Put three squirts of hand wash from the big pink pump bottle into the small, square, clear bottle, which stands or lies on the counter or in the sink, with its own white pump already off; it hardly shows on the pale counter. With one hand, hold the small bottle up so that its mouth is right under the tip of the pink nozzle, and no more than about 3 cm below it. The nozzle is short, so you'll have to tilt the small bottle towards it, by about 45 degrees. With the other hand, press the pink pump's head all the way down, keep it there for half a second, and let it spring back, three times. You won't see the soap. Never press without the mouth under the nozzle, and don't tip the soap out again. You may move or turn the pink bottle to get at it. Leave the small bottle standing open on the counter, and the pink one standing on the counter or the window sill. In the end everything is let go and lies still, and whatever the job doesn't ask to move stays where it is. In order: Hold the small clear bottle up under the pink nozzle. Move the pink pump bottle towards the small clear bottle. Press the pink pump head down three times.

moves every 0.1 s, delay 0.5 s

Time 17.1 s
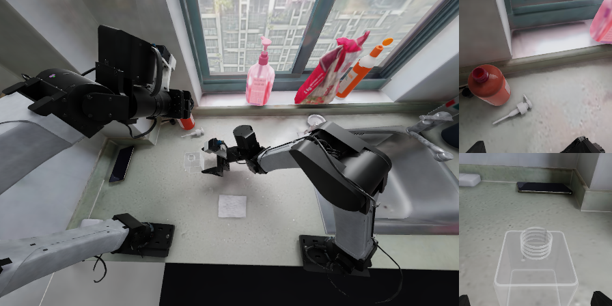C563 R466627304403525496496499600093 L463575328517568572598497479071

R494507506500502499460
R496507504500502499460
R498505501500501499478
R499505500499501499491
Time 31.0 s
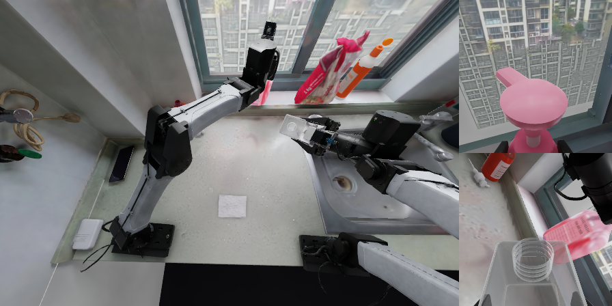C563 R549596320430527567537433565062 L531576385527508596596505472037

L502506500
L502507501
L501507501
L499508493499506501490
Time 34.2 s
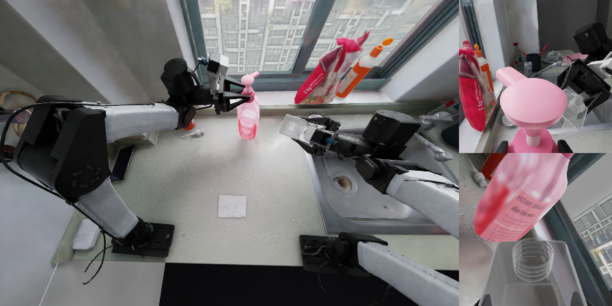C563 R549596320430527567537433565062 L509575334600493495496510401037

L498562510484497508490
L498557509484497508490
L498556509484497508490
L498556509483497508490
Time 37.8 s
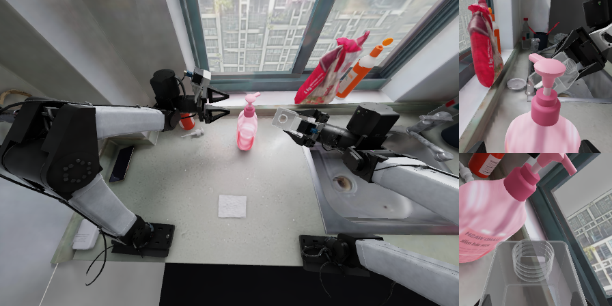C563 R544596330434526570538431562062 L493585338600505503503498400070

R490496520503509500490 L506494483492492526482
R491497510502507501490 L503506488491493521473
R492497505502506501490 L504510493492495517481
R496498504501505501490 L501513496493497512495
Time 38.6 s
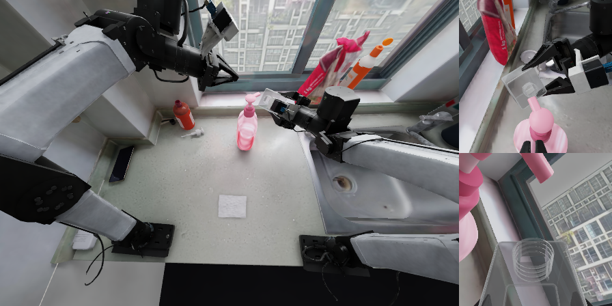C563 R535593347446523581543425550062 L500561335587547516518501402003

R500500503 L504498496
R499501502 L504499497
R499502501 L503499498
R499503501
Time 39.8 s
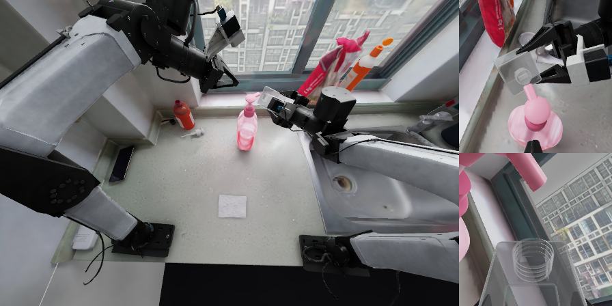C563 R534593348449521583546425547062 L501564334581556515520497402000

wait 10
R492498496 L510506501
R483496492 L520512502
R481494490 L528519502
R484492490 L530526504
R495491495500503501490 L521528506499497501500
R502490498501503501490 L512526509499495501500
R505492501501503501490 L504518509499495501500
R505493500 L500510508500495501500
R505492500 L499507506500496501500
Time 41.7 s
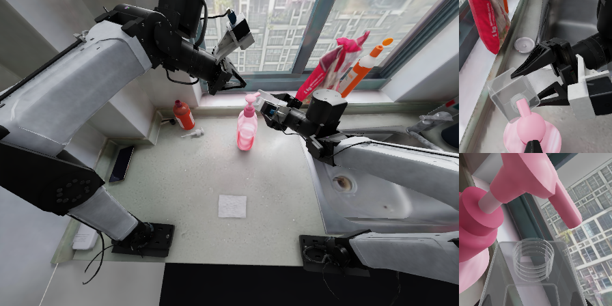C563 R528594346447522582544425549062 L507566333583554513516498401000

R504492500 L499508504500497502500
R504493500 L498509503499497502500
R503495501 L498509503499497503500
R502499501 L498508502499497502500
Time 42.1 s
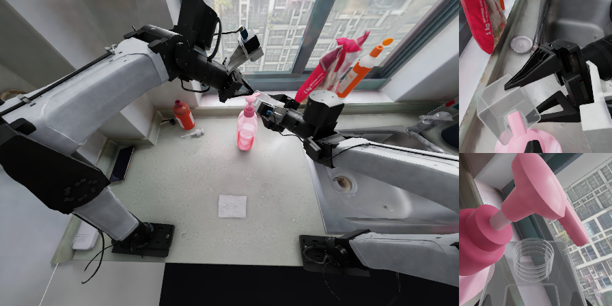C563 R526593345447522582544425549062 L512571333583554512516497401000

L499505501
L499503500
hold
L500496500
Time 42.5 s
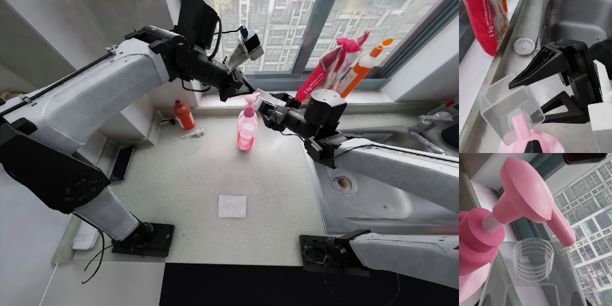C563 R527591345448521583545425548062 L512572334583554514517498402000

L500496500
L500497500
L500497499
L500497499
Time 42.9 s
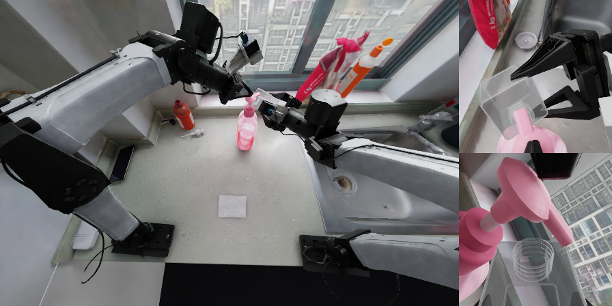C563 R527591345448521583546425548062 L512574335582556515520497402000

L500497499
L500497499
L500497499
L500497499
L500497499
L500497499
L500498499
L500498499
L500498499
L500498499
L497514498496500503500
L494529496493499507500
L488549492487497512500
L483567489482496517500
L475589483477495523500
L468610476471494529500
L468608476471494529500
L469601477471494528500
L469597477471494528500
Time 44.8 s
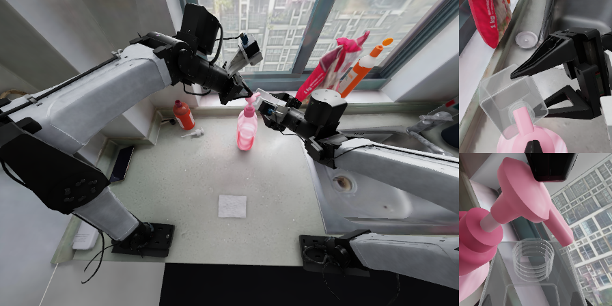C563 R527591345448521583546425548062 L512575335582556515520497402000

L469597476471494528500
L469597477471494528500
L469597477471494528500
L469597476471494528500
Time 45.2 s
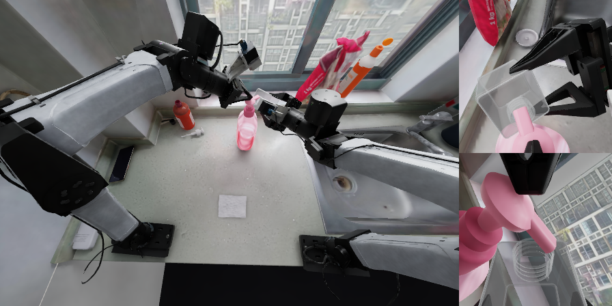C563 R527591345448521583546425548062 L511577334582556515520497402000

L469597477471494528500
L469597476471494528500
L469597476471494528500
L483553487483497516500
L497509498494500505500
L499495499497500502500
L502484501500501499500
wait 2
L498521499495500504500
L495539497491499508500
L489557494486497513500
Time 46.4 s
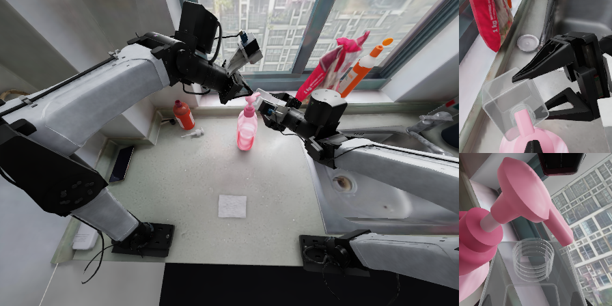C563 R527591345448521583546425548062 L512573335582555516520499402000

L484574491481496518500
L478588487478495522500
L470611480472494528500
L471608480472494528500
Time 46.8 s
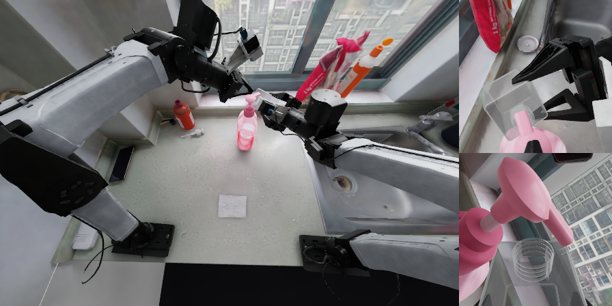C563 R527591345448521583546425548062 L511572334582555516520498402000

L471599480473494527500
L471597480473494527500
L471597480473494527500
L471597480473494527500
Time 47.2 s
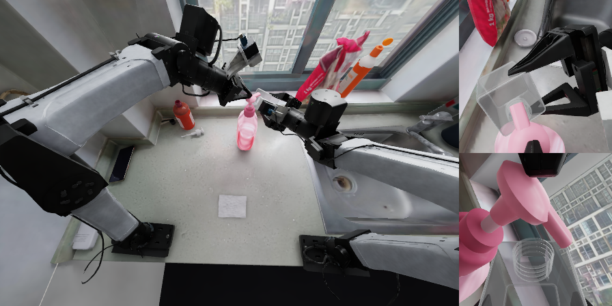C563 R527591345448521583546425548062 L511576334581557514520496402000

L471597480473494527500
L471597480473494527500
L471597480473494527500
L471597480473494527500
L471597480473494527500
L485553490485497515500
L499509501496499503500
L501495503500500501500
L503483504503501498500
L501496503
L500502502
L498521500495499505500
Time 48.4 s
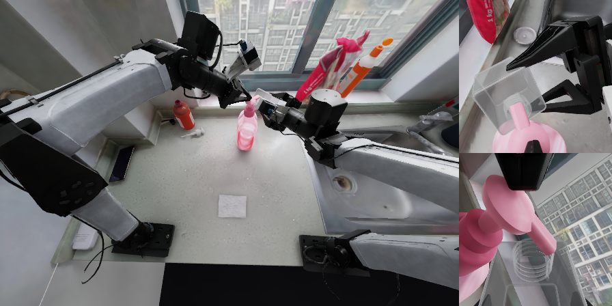C563 R527591345448521583546425548062 L511577334581557514520496402000

L494538499491498508500
L489557495486497513500
L484575492481496518500
L478588487478495522500
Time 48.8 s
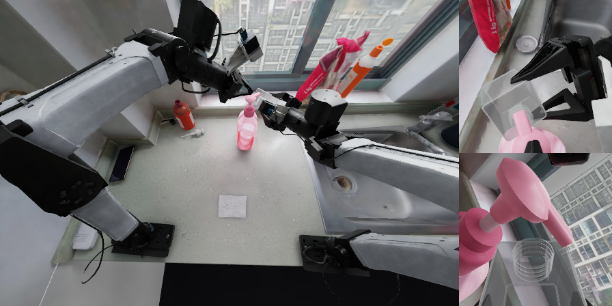C563 R527591345448521583546425548062 L512572334582554516520498402000

L470611481472494528500
L471608481473494528500
L471599481474494527500
L471597481474494527500
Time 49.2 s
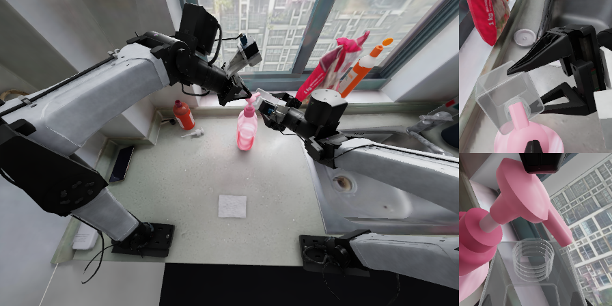C563 R527591345448521583546425548062 L511575333581557514520496402000

L471597481474494527500
L471597481474494527500
L471597481474494527500
L471597481473494527500
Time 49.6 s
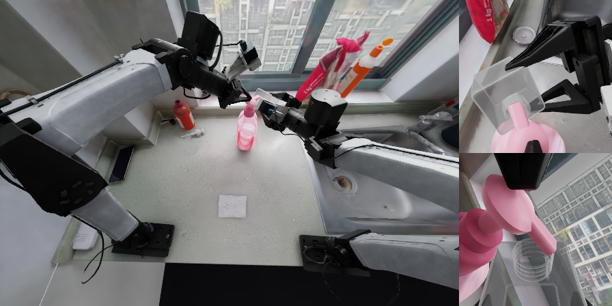C563 R527591345448521583546425548062 L511577333581557514520495402000

L471597481473494527500
L471597481473494527500
L471597481473494527500
L485553491485497516500
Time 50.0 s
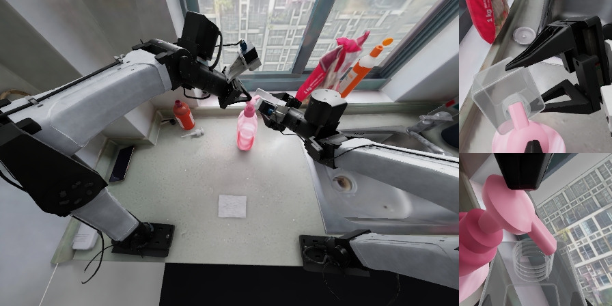C563 R527591345448521583546425548062 L511577333581557514520496402000

L498509502496499504500
L501494504500500501500
L504484505502501498500
L495489502
L488485501
R510502507 L481480499
R520504514 L474475497
R533515510494500506490 L472474496
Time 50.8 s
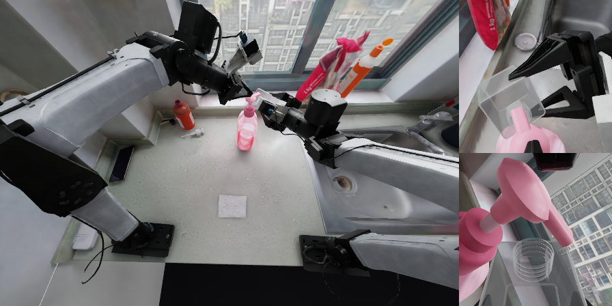C563 R527591345448521583546425548062 L511573334582555515520498402000

R540524501490499512490 L473476494
R534531482484497519490 L478483492
R526540466480495524490 L482486492
R519543456477493527490 L487492494
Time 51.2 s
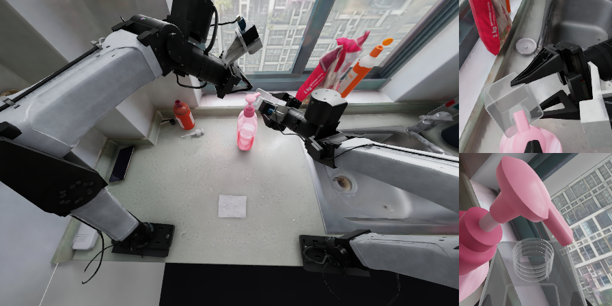C563 R528592346448522583546425548062 L509566334582555515520498402000

R517538454477493529490 L491497495
R516533456479493530490 L494501497
R518532457479494530490 L495502499
R514535459480494528490 L496501500
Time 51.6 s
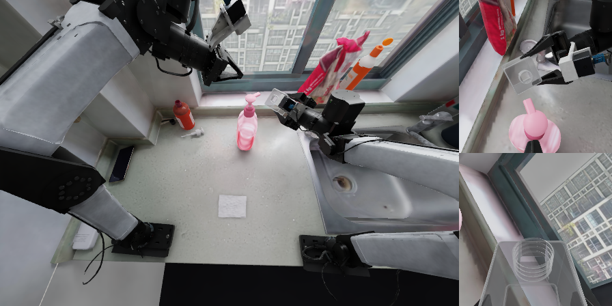C563 R543598348449523583555435552062 L503558333582555516520498402000

R511534460481494526490 L496500500
R504532469487494520490 L497500501
R499530477492495514490 L498500501
R495524485496495508490
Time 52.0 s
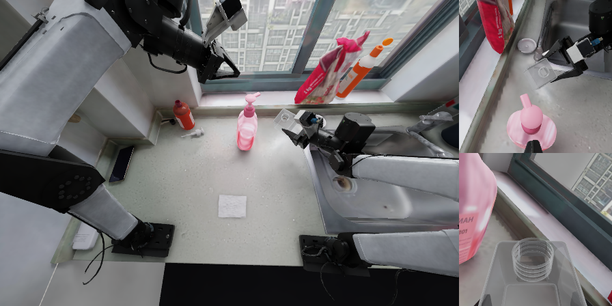C563 R552611336441526576567464565062 L501556332582556515520497402000

R494518488499496505490
R495508490500497503490
R495504491
R496501491
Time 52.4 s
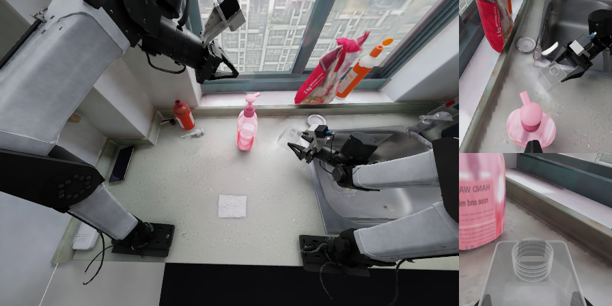C563 R558623327434525571572493569062 L500557332582556514519497402000

R496503490498499502490
R497504490497499502490
R497506490496499502490
R497506491496499502490
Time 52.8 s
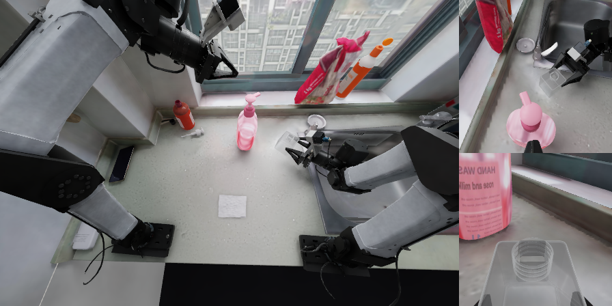C563 R557628326431523569570496571062 L500556332582555514519497402000

R498504494497499501490
R499503497
R500502499
R500502499
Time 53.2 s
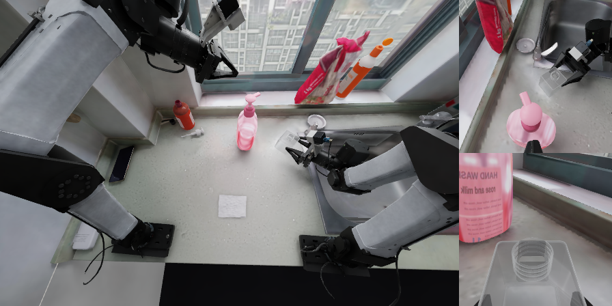C563 R557627325431521569570495571062 L500556332582555514519497402000

hold
hold
hold
hold
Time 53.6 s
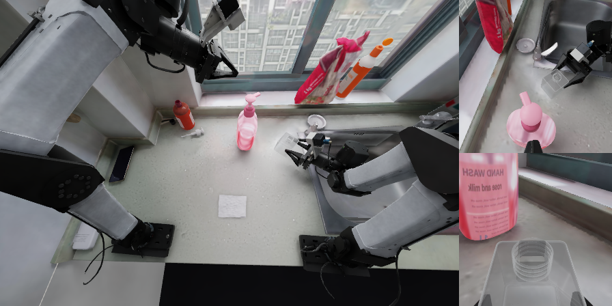C563 R556628324430522568569497572062 L500556332582555514519497402000

hold
hold
R501498500500500500533
R501497499500500500533
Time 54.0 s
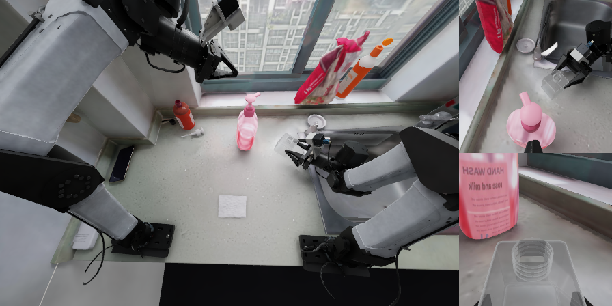C563 R556629324430523568569498572062 L500556332582555514519497402000

R506490495500500500521
R510482492
R515471488
R516468485
